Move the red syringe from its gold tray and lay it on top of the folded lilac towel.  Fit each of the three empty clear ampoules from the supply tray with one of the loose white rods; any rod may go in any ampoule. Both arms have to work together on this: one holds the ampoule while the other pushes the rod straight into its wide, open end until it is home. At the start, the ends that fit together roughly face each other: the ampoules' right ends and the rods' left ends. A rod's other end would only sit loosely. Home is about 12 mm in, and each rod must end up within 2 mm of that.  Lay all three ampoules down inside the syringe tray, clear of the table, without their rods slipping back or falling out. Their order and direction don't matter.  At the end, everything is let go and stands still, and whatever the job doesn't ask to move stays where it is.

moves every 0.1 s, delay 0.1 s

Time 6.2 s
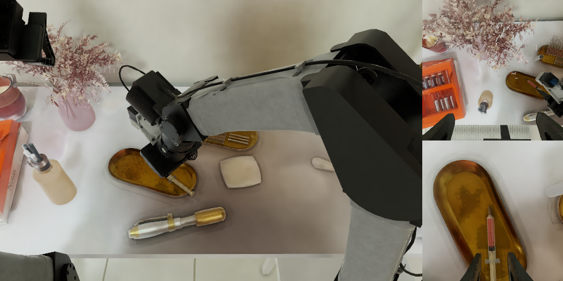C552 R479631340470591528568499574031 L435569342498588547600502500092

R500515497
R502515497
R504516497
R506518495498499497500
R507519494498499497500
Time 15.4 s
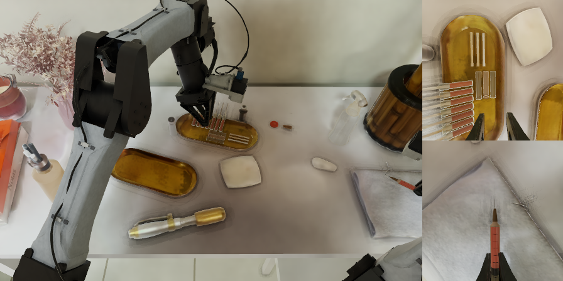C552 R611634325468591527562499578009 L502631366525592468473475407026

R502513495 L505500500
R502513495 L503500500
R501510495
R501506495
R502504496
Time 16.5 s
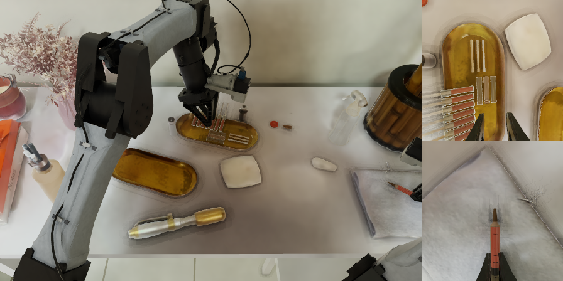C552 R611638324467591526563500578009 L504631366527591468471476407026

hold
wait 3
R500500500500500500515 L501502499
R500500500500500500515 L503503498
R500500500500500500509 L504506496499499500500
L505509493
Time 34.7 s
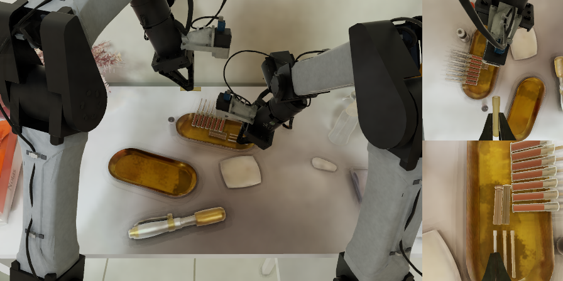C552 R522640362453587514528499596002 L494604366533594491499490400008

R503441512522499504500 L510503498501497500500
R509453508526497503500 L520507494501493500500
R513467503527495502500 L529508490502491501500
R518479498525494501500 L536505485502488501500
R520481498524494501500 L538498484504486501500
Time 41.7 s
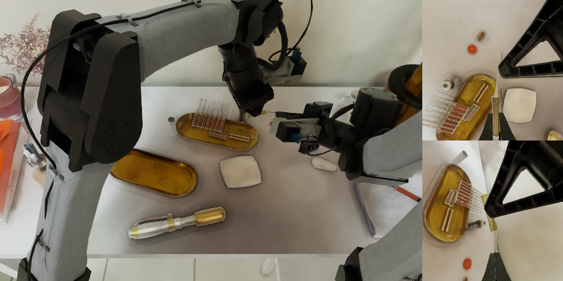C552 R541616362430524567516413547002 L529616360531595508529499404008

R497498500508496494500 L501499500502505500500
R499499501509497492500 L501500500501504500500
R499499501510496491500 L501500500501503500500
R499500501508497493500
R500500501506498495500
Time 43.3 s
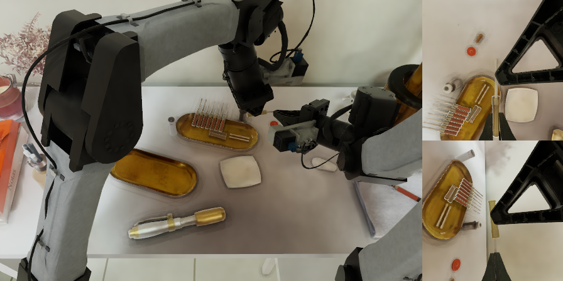C552 R540615362429523566503407536002 L530616360531595508525500403008

R494501498505496495500
R492501497504496495500
R491501497502496497500
R492501497501496498500
R491502497500496499500
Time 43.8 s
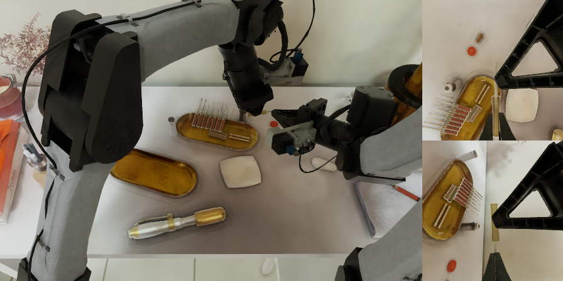C552 R539615362428523566499405532002 L529616360531595508525500403008

R491502497499497500500
R492502496499497500500
R492502496499497500500
R492502496499497500500 L501500498
R492502496499497500500 L501500498
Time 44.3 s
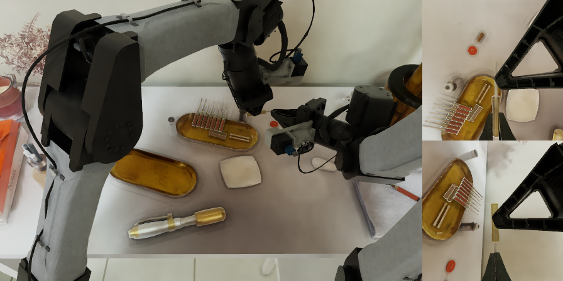C552 R539615362428523566498405531002 L529616360530595508525501403008

R493501496499497500500 L502500498
R494501496499497501500 L502499498
R495500496499497501500 L503499498
R495500496499497501500 L503498498
R495500496499497501500 L503498498
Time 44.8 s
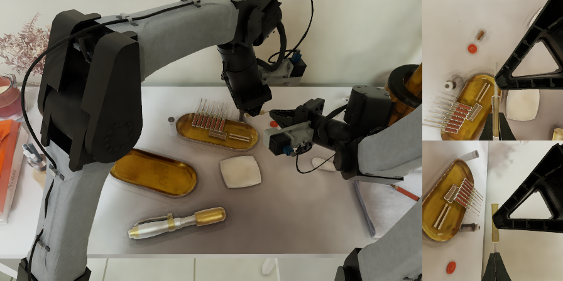C552 R538615362428524566497405531002 L528616360529595508525500403008

R496499497 L503498498
R496499497 L504498499
R496499497 L504497499
R496499497 L504497499
R497499497 L504497499
R497499497 L504497499
R497499497 L504497499
R497499497 L504497499
R497499497 L504497499
R497499497 L504497499
R497499497 L504497499500501498518
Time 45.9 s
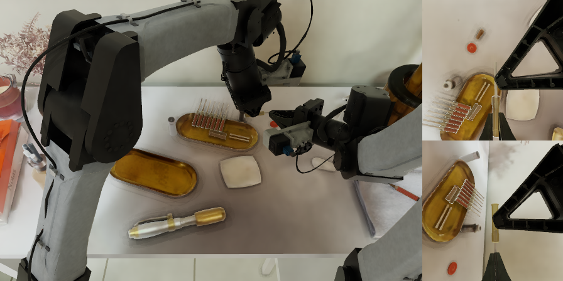C552 R538616362428524565497405532002 L528616360529595508525500403008

R497499497 L504497499500501498518
L500498499500500500510
R510500505501505499500 L494500502
R509500505501505499500 L494500502
R509500505501504499500 L494500502
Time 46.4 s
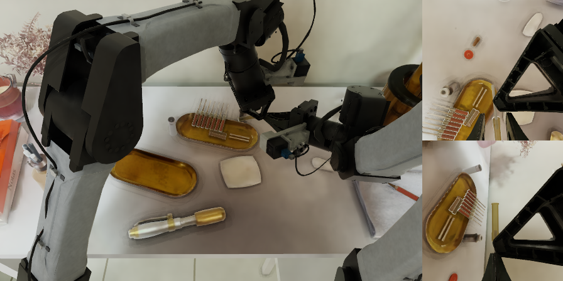C552 R534615360424523560497405532002 L531616359533594506524498403025

R508500505500504499500 L494500503
R507501504500504499500 L495500503
R507501504500504499500 L495493503503499501500
R506501504500504499500 L495487502504499500500
R505501503500503499500 L489476506506499499500
R504501503 L482466511507499497500
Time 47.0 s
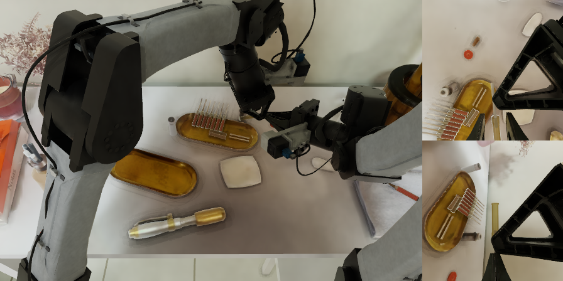C552 R535615360424523561497405532002 L531615359533594506524498403025

R499502501497503499500 L471468519506499498500
R493503499495503500500 L463475528505499499500
R489502498494503500500 L459484534504499500500
R481503495490504501500 L460490533
R476505493487504501500 L463496531501502501500
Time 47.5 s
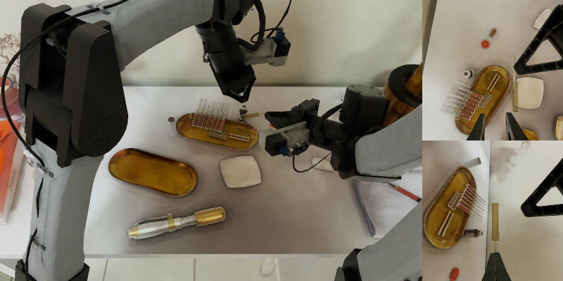C552 R535616360427526563497407536002 L520608366534594510526501404025

R474505493485506501500 L464503530499503501500
R483504496489505501500 L475509523498503501500
R480504496487507501500 L474512522498503502500
R473506494483508501500 L470511524497502502500
R475502495487507501500 L477509520498502501500
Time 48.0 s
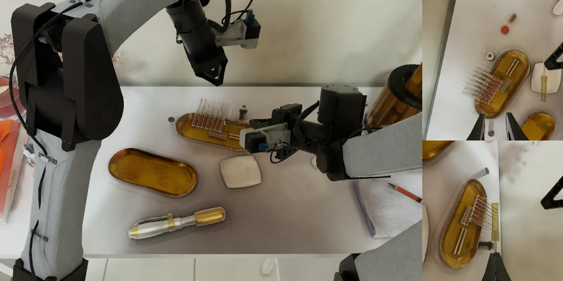C552 R526619357430538561499415552002 L508606375533594509526501403025

R475498500487509502500 L478509519
R472498500484510502500 L482509515
R463498498481511502500 L488508511
R462495500481512503500 L492509507
R462495501481513503500 L493510504
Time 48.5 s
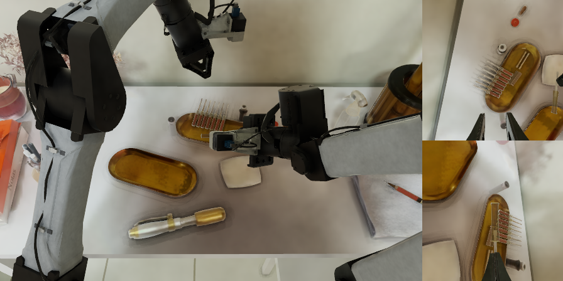C552 R512623351436556553503433574002 L502606381533594509525501403025

R462497500480514503500 L494509504
R461501498478514503500 L494510504
R461505497477514502500 L494510504
R460505497477514503500 L495509503
R458504496478513503500 L497505502
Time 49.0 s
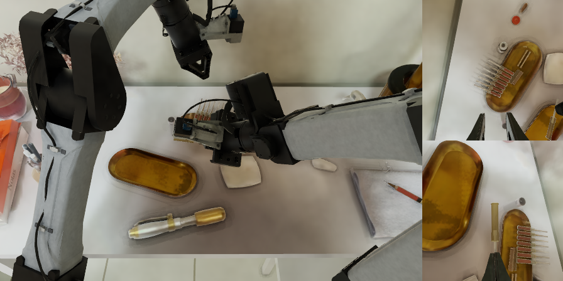C552 R499625348442568544513454588002 L501607382533594508524500403025

R457504494478513503500
R456504493477513503500
R457506493477512503500
R459507493478512503500
R470505494484509503500
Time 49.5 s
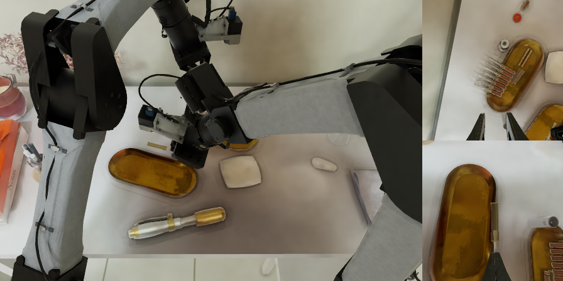C552 R484628346447580529526482595002 L501608382533594508524499403025

R478510494488506502500
R484514493490503500500
R486514493492501499500
R488514492494499499500
R488511493495499499500
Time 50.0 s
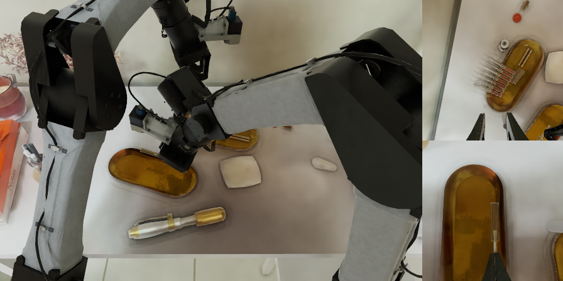C552 R480633344451584522534495594002 L501608382533594508524499403025

R489511494496498499500
R490510494496498499500
R490510495497498499500
R490509495497498500500
R490510495497498500500
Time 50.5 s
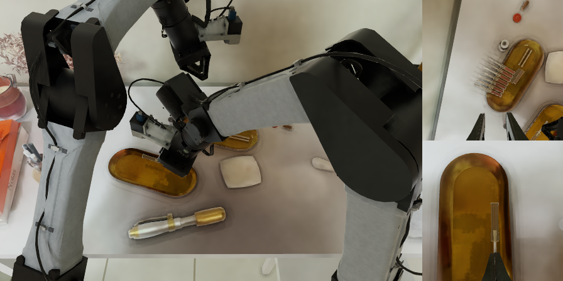C552 R480637344453586520534497594002 L501608382533594508524499403025

R490509495497498500500
R490507495497498500500
R489504496498498501500
R489501496
R489501496
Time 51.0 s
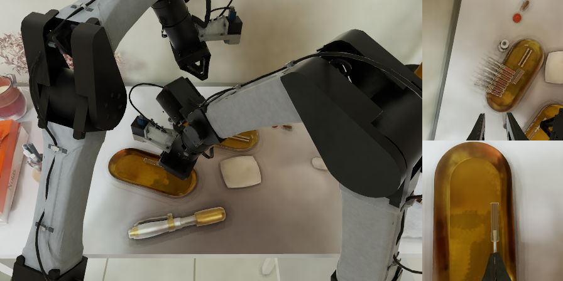C552 R481639343454587518534498594002 L501608382533594508524499403025

R489501496
R489501496
R490500497
R493499498
R496499500
hold
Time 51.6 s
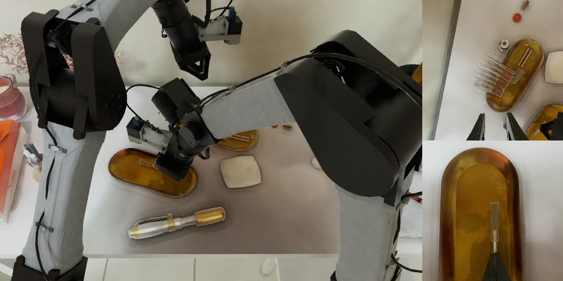C552 R478639342453587517533500594002 L501608382533594508524499403025

hold
hold
hold
hold
R500500500500500499519
R500500500500500499519
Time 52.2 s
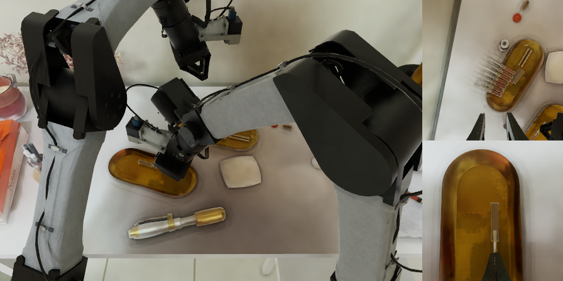C552 R478639342453587516533500595006 L501608382533594508524499403025

R501500500500500499511
R502501499
R503501499
R502501500
hold
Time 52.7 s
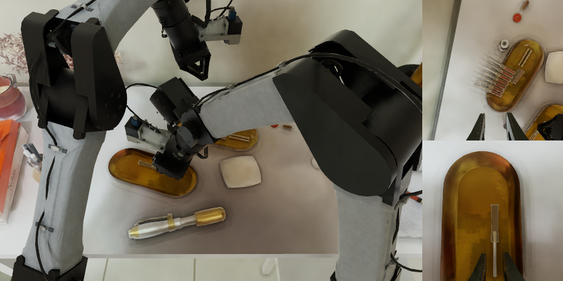C552 R477639342453587516532500595020 L501608382533594508524499403025

hold
R500495501501500501500
R499489502503500502500
R498476504505500505500
R496463506507500507500
R505456510509500508500
R515455514510500508500
R529470515507499505500
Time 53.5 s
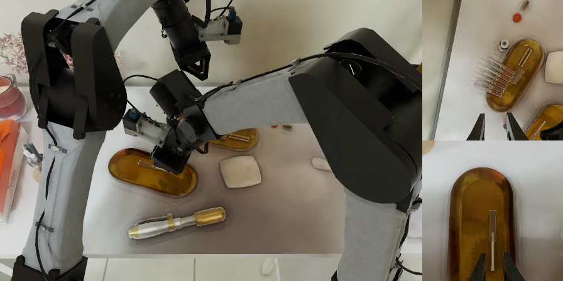C552 R477632344449583520532497595020 L501608382533594508524499403025

R542487516503498501500
R547500513501497499500
R545501511501496499500
R543497511502495500500
R541494512503495500500
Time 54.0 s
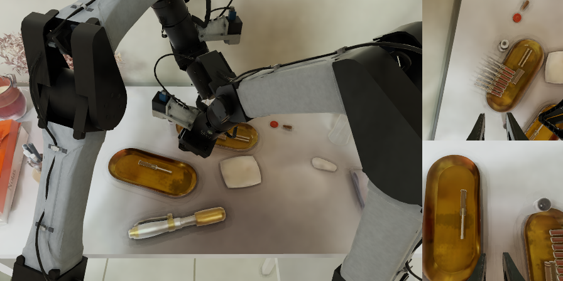C552 R492629352450583523534495594020 L501608382533594508524499403025

R541494512503495500500
R541494512503494500500
R540493513503494501500
R539492516504494501500
R538491519505494501500
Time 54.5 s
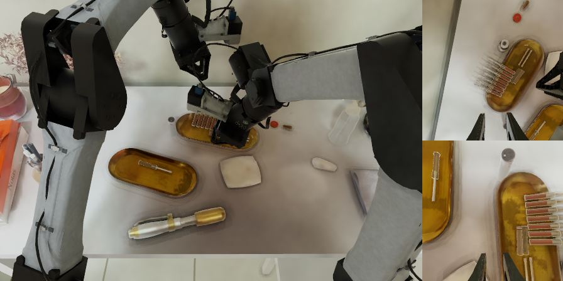C552 R511631358452585520532495595020 L501608382533594508524499403025

R534491520505494501500
R531496520504495501500
R527502518503495501500
R519503513502495501500
R507507506500496501500
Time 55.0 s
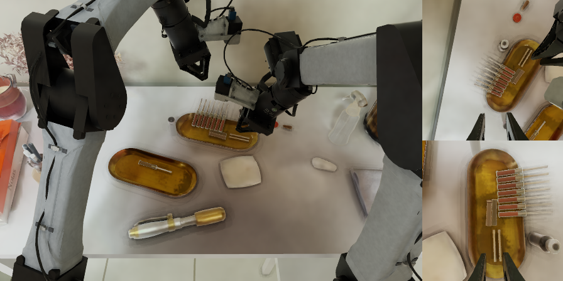C552 R523630365453585522530492595020 L501608382533594508524499403025

R498510502499497501500
R496509500
R498510500499498502500
R499509500499499502500
R499510498498499501500
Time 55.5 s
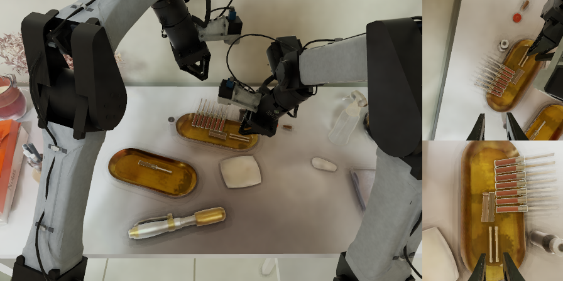C552 R524634366453586519528494596020 L501608382533594508524499403025

R500509498497499501500
R500508498
R499508498498499501500
R499508498498499501500
R499507498
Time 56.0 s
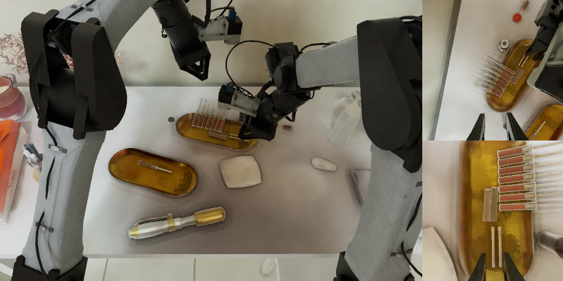C552 R524638365454587516528497596020 L501608382533594508524499403025

R499504499
hold
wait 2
R499501500500499502495
R499501500500499502495
R499501499500499502492
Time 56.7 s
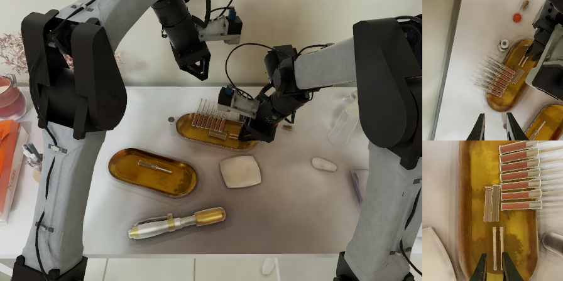C552 R524639365454587515528499596017 L501608382533594508524499403025

R500500499500499501494
hold
hold
hold
hold
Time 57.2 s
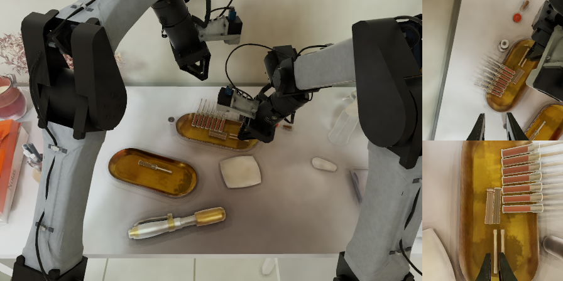C552 R523639365452587515527498596010 L501608382533594508524499403025

R501502498
R501504498498500500500
R501506497
R501507497497501499500
R500505498
R499504499
R499503499
R500503500
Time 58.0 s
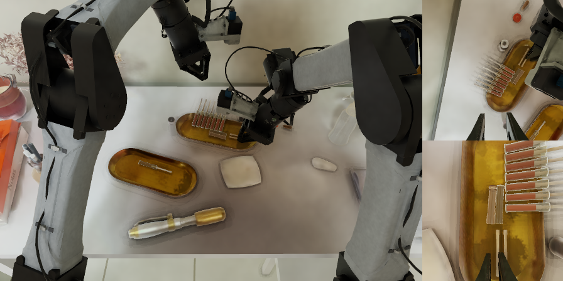C552 R523641364452587513526500596010 L501608382533594508524499403025

hold
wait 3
R500501500500501500495
R500501500500501500495
R500501500500500499495
hold
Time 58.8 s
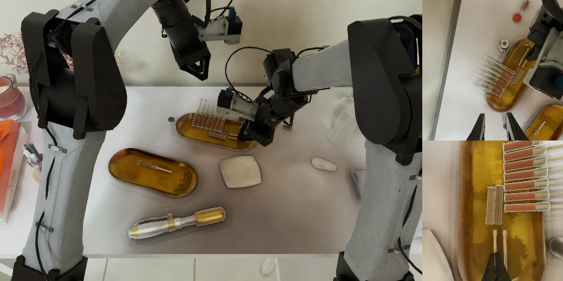C552 R523641365452587513527501596002 L501608382533594508524499403025

hold
hold
R500501499500500500506
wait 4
R500494500502500500500
R500488501504500500500
R500474504507500501500
R499460507511500502500
R501449509517499503500 L501505497500504501500
R504444507520499504500 L502510494501508501500
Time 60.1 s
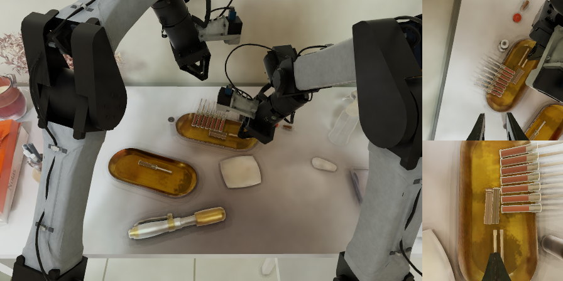C552 R523637366452586518527496596002 L501608382533594508524499403025

R512456501523497504500 L504519489502515501500
R520470495524495503500 L505525484502521500500
R526480490524494501500 L505519480504525499500
R529483489524493501500 L508511479506528498500
R527481491525492501500 L510506479508529497500
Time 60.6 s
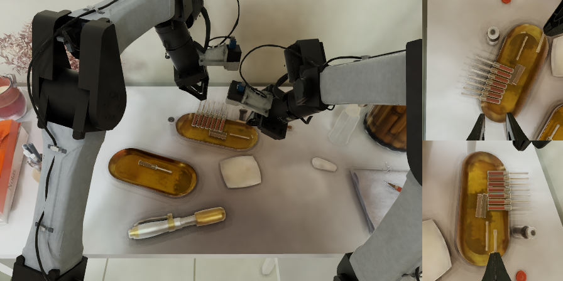C552 R529627364449575542525466591002 L500623378531595498505496400025

R526479492526491502500 L512506479508530496500
R524479494527490502500 L512508478508530496500
R522479495526490501500 L512510479507530497500
R519480495526490501500 L514507480507525497500
R517479496526489501500 L517506483507521497500
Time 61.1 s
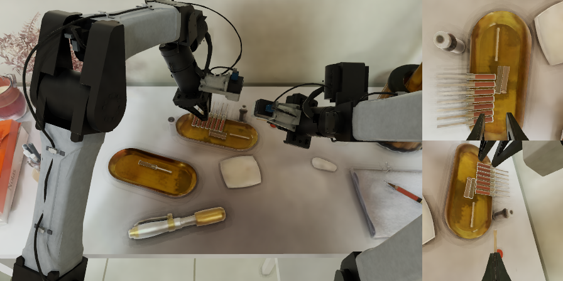C552 R540623363445557561519437576002 L503633372532594492473501404025

R515480496526490501500 L515506484503514498500
R513480496526490501500 L511505487501509498500
R507486494517491501500 L507502491501505498500
R507491494515492501500 L504506491499504499500
R508491496516492501500 L503508491498503500500
